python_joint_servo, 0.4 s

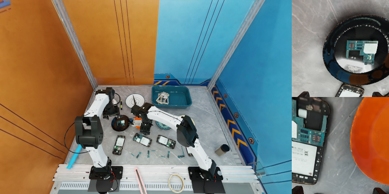R joints 54 133 120 -79 0 -24, 257 57 67, -2 -4 -100, 98 -20 -2, 70. L joints 0 104 88 -75 1 -14, 328 301 119, -2 0 -100, 24 -97 0, 66. Camera -125 64 874, 65 0 -76, 1 -100 0
right.servo_j([0.947, 2.327, 2.098, -1.382, -0.005, -0.417])
right.gripper.move(0.070)
left.servo_j([-0.008, 1.816, 1.528, -1.314, 0.010, -0.245])
left.gripper.move(0.066)

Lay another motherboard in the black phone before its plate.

right.servo_j([0.800, 2.204, 1.974, -1.355, 0.000, -0.817])
